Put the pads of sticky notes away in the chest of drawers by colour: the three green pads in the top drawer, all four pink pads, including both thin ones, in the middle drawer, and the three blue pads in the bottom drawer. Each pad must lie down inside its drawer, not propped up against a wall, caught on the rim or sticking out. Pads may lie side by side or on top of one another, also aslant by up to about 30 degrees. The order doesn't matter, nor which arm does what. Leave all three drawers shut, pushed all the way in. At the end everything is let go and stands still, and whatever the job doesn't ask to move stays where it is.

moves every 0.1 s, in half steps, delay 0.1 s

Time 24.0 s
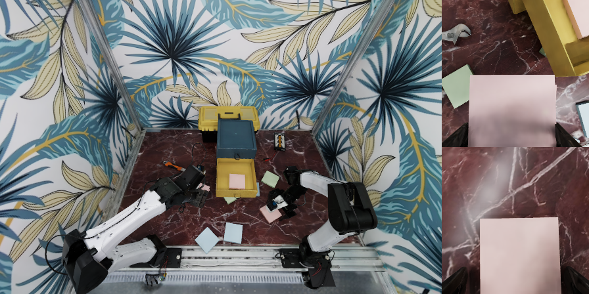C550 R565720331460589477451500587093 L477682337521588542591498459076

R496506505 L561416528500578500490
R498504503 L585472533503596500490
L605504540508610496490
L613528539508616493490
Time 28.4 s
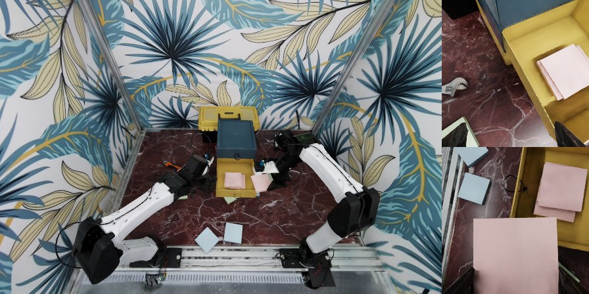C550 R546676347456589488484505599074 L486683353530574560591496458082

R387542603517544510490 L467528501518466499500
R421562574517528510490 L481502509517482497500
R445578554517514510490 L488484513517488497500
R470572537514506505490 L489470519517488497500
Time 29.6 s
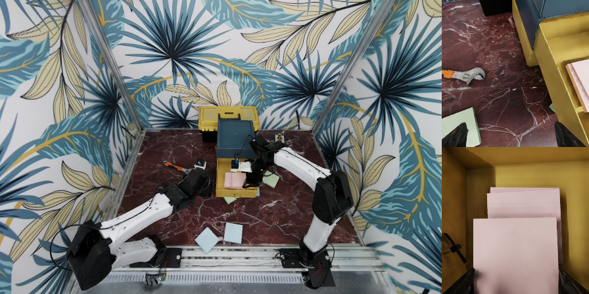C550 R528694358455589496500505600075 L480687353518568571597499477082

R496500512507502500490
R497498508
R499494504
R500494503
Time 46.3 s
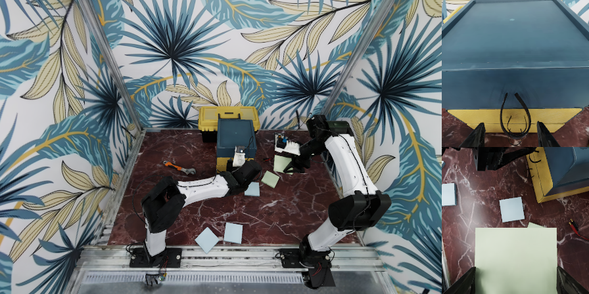C550 R568662359455589509521501598074 L520679377501541591600501499049

L515484513502504497500
L514484511502504497500
L513486509502504497500
L513484509502504497500
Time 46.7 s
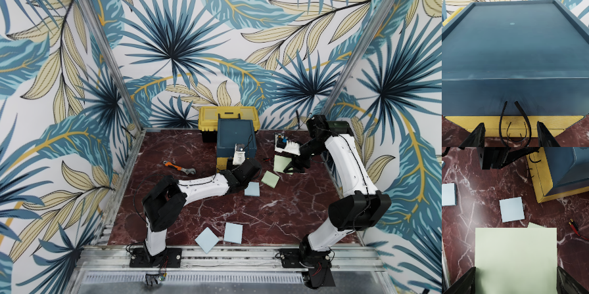C550 R568662359455589509521501598074 L520679378501540592600501499049

L511486508501504496500
L507490508
L502498504
hold
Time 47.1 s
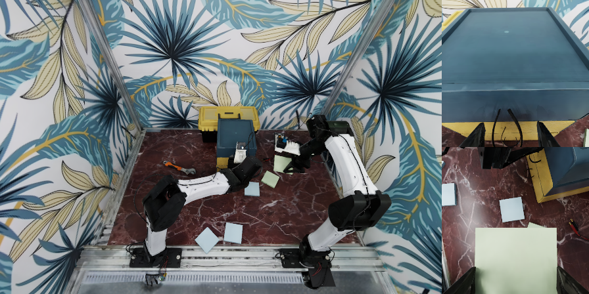C550 R568662359455589509521501598074 L522677379503540592600499497049

hold
hold
L498502499500500500471
L498500499500500500471
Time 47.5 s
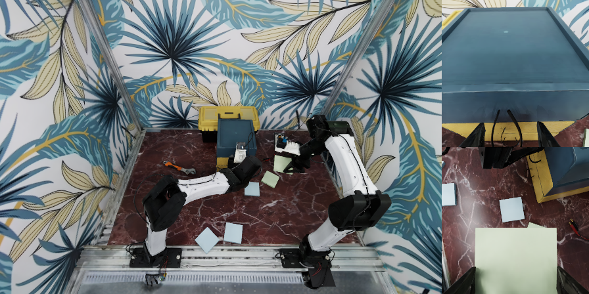C550 R568662359455589509521501598074 L522677379504540592600499497035

L498500499500500500485
L501500498500500500494
L496502475501496498494
L492502450501494498494
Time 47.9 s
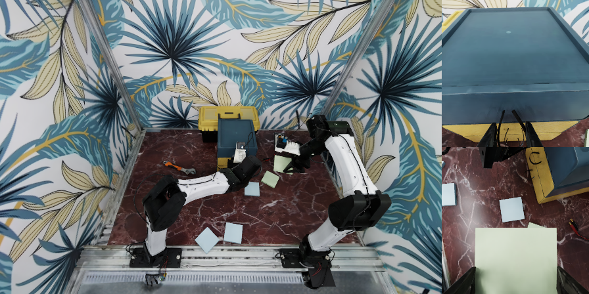C550 R568662359455589509521501598074 L521677380503540592600499497026

L478502412502488497504
L468502375504484495500
L466502358504484495500
L464502357502484494500
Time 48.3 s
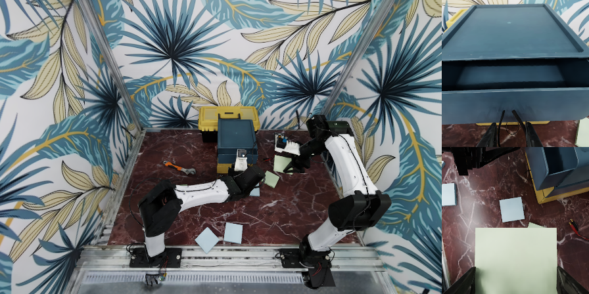C550 R568662359455589509521501598074 L522677367503538592600499498027

L465502365502486494500
L464502370502488494500
L474502394500494497500
L484504417497500500500
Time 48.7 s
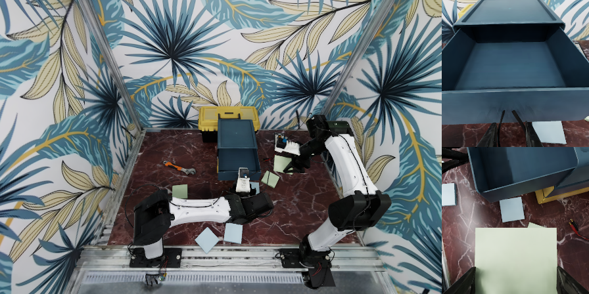C550 R568662359455589509521501598074 L522677345503537593600499498027

L484502454
L485504477
L485504487
L487504491
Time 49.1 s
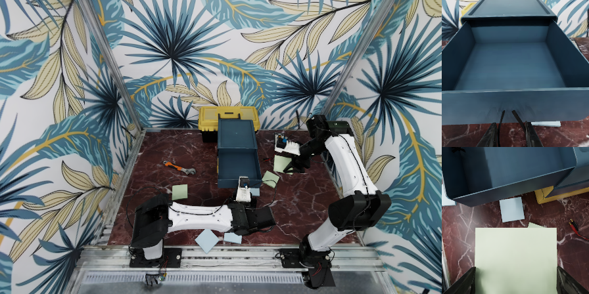C550 R568662359455589509521501598074 L522677338503537593600499497027

L489504492
L489504492
L489504494
L490504497
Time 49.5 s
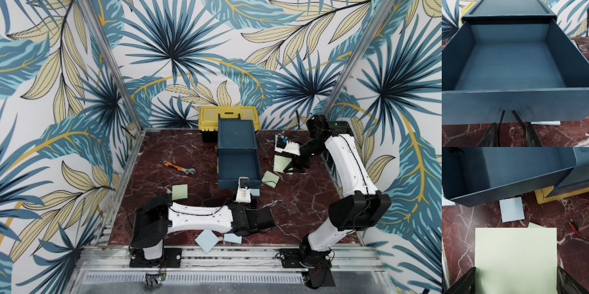C550 R568662359455589509521501598074 L522677337504537593600499497027

L491504498
L493502500
L493502500
L494502501
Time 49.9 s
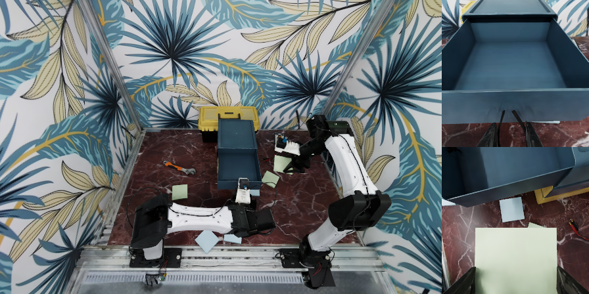C550 R568662359455589509521501598074 L521677337504538592600498497027

L494502501
L496502499
L497502500
hold
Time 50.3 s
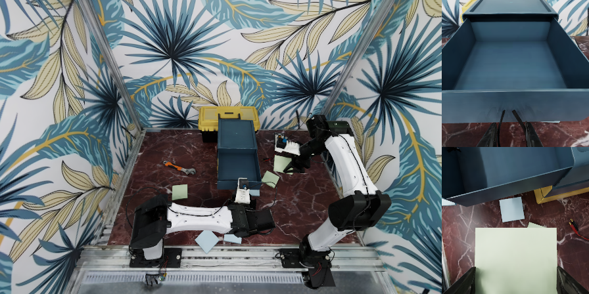C550 R568662359455589509521501598074 L521677336504539592600498497027

hold
R474494495 L497502500499500502540
R446488492498500499490 L497502500499500502540
R390482494498496499490 L493494475502498501540
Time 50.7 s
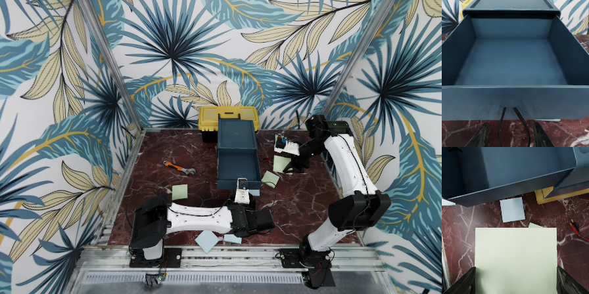C550 R566662358455589508519501598074 L520678336503540591600497498053

R354476499498496499490 L491484451505496496529
R330490522499490502490 L463490418498490493521
R326508544500488503490 L441498395492486491507
R360538558503490502490 L407520397483488500500
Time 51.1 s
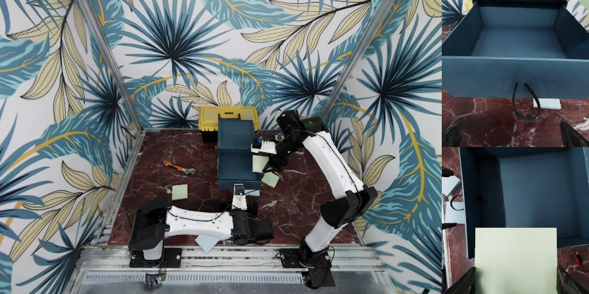C550 R541659357454589503507500600074 L517679328503544590600494500093

R389558560508492503490 L386538406474492508500
R439578542508496503490 L377550452467504515500
R465588531509500504490 L384552489461514519500
R488586509502502501490 L397554536458522514500
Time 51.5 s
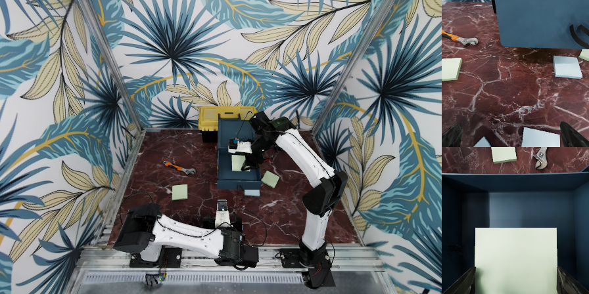C550 R524670364455589499499501600074 L499686314499556583600498503093

R497560498502502501490 L417556563457528511500
R496512502508502506490 L430556575459530505500
R499496502508502506490 L443552577463534500500
R499494502505502504490 L451548580468534496500
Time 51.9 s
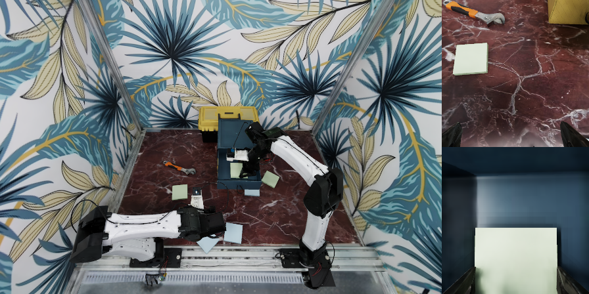C550 R523681364456590497499503600074 L476696325496574567600500506093

R501492498 L450542585473534493500
R501492496 L449536589477528491500
R501492496 L445532591483524490500
R501492496 L449522579489512494500
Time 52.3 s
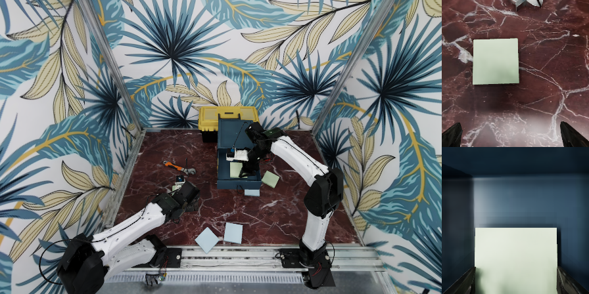C550 R523681364455589498499502600074 L458705337496586550599499511093

R501492496 L451518566494500501500
R501494498 L479502549
R500494500 L499488542510508503500
L510476540514512501500
